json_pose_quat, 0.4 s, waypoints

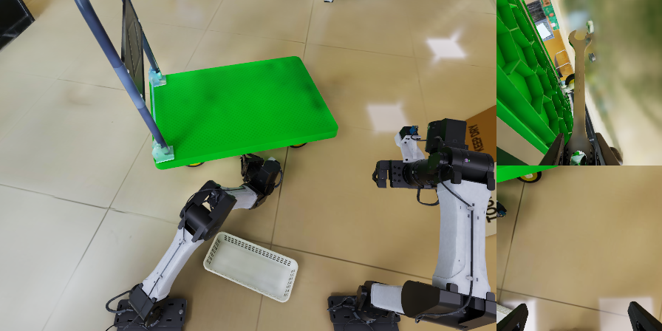R 280 -358 307, 45 1 -89, -3 -100 -3, 95. L 532 35 57, 90 40 -16, -26 21 -94, 30. Camera -98 38 931, 56 -2 -83, -2 -100 1
{"right": {"position": [0.280, -0.358, 0.307], "rotation": [0.009, -0.972, 0.016, -0.233], "gripper": 0.095}, "left": {"position": [0.532, 0.035, 0.057], "rotation": [0.588, -0.570, 0.507, -0.268], "gripper": 0.030}}

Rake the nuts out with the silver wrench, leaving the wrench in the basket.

{"left": {"position": [0.533, 0.026, 0.067], "rotation": [0.574, -0.537, 0.528, -0.321], "gripper": 0.000}}
